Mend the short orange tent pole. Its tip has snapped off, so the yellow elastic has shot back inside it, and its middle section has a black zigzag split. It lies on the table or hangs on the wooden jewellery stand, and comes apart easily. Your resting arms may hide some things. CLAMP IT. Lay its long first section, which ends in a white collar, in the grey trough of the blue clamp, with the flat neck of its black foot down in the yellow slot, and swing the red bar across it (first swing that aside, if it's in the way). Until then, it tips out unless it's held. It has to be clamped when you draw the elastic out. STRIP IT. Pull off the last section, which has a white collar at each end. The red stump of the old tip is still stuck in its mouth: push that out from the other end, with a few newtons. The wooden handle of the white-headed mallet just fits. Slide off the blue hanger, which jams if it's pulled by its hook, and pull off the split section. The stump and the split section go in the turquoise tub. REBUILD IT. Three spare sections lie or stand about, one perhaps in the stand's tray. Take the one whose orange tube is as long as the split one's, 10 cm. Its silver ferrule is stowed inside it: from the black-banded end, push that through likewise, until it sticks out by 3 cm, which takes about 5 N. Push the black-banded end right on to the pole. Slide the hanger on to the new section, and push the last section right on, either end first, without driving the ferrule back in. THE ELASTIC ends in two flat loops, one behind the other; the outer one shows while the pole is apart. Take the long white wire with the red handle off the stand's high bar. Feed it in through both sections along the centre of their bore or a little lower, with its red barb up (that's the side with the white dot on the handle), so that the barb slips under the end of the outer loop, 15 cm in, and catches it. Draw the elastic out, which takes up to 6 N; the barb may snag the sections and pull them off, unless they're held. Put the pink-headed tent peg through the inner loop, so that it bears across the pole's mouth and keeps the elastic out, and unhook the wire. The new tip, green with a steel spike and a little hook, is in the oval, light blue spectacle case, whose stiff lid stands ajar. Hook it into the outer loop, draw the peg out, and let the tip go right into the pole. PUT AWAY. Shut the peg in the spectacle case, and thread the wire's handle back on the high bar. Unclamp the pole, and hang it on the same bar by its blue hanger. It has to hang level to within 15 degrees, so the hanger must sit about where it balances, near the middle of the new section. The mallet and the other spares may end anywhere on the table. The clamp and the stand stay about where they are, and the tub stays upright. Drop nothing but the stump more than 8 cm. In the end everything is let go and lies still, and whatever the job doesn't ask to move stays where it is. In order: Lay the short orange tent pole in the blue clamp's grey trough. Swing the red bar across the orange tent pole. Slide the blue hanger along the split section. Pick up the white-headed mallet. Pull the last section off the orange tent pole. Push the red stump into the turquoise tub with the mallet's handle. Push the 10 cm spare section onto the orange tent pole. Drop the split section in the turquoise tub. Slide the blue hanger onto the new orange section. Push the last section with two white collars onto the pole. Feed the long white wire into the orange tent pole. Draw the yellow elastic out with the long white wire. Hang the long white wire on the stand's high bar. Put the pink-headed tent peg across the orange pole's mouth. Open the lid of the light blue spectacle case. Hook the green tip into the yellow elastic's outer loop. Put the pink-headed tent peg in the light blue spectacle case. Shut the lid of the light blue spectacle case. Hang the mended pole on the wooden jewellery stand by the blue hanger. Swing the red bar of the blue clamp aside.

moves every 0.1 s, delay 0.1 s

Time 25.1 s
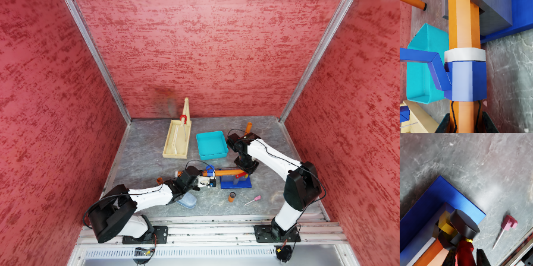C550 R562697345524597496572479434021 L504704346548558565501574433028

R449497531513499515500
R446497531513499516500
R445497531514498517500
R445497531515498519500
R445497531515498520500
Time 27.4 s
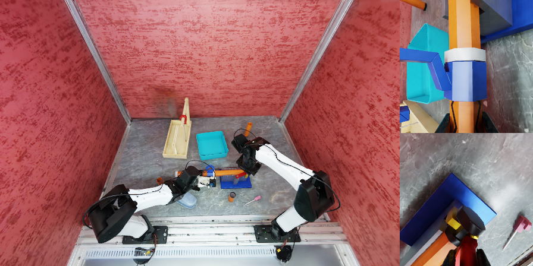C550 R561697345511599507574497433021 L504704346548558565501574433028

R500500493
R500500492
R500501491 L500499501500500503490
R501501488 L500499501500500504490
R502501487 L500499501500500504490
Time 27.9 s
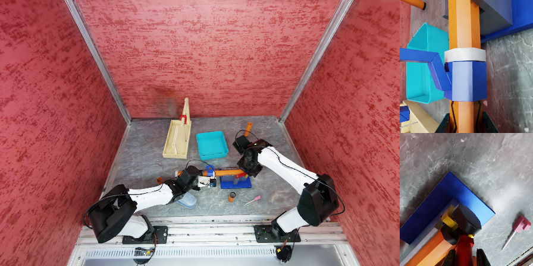C550 R562697343510599509575499433021 L504704347547560565500574432028

R502501489 L500499501500500503490
R501501491
R500501493
R500501494
R501502494
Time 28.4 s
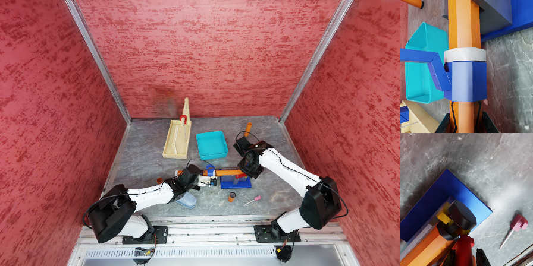C550 R562696342509599509575499433021 L504704347546561564499573432028

R501502494
R501501494
R501501495
R501500496
R502500498
R502500498
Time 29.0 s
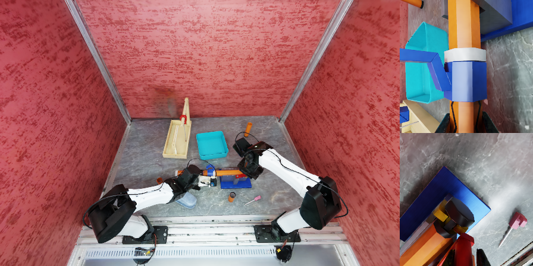C550 R562697340510599508574498433021 L504704347546561565499573432028

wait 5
R500500503
R500500506
R499500509
R498500512
R498500514
R497500515
R495499517
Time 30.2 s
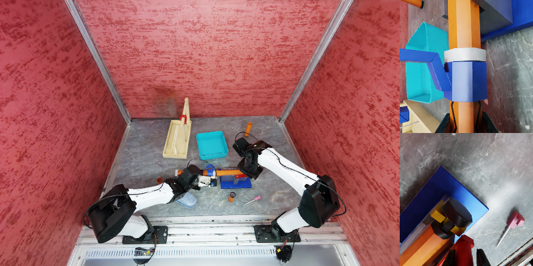C550 R563697341511599506574495433021 L504704347546561565498573432028

R493498518503499501500
R492498520503499502500
R492499520503499502500
R491499522503499502500
R491499521504499502500
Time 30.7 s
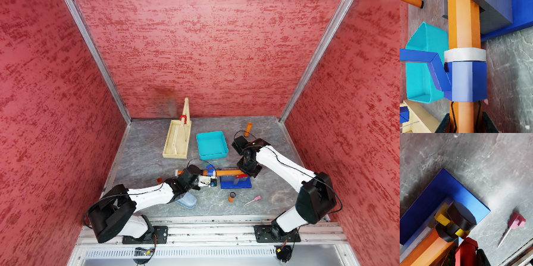C550 R562697342512599504574493433021 L504704347546561565498573432028

R489499521504499502500
R487498522505499503500
R485498523505498503500
R483498524505498504500
R481498525506499504500
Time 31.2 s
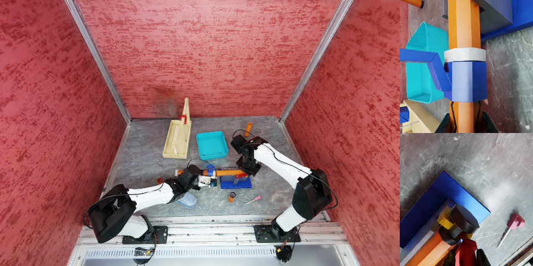C550 R562697344515599502574491433021 L504704347546561565498573432028

R482498523506499505500
R480498522506499506500
R478499521505499506500
R476499522505499506500
R473499524506499506500
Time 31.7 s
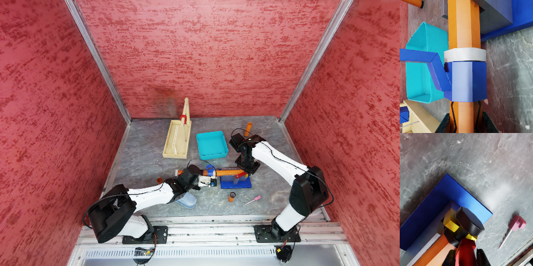C550 R562697345517599500573488433021 L504704347546561565498573432028

R470498526508498507500
R471498526509498508500
R500500500500500500500
R500500500500500500500
hold
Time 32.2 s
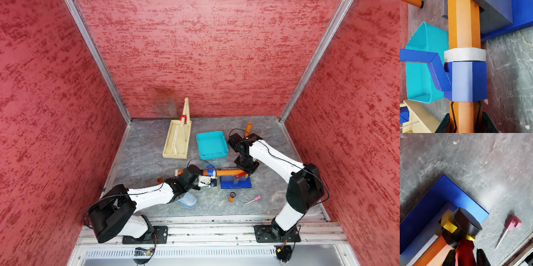C550 R562697344521598498573484434021 L504704347546561565498573432028

R497500503
R497500503
R497500503 L500500500
R497500503 L499499500
R497500503 L500498500501500501490
R497500503 L500497500
R497500503 L499497500
R497500503 L499497500
R498500503 L499497500
